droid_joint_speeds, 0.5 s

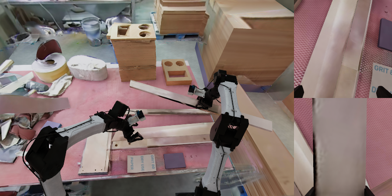R joints -15 129 130 -83 -21 -83, 464 -375 167, 24 32 -92, 92 -38 11, 56. L joints -36 108 75 -24 31 24, 322 -27 105, 8 -69 -72, -94 -29 17, 95. Camera -83 -40 858, 65 -4 -76, -3 -100 3

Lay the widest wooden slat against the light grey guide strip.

[0.03, -0.18, -0.52, 0.17, -0.02, -0.23, 0.85, 0.19, -0.30, -0.18, -0.23, -0.07, 0.09, 0.00]
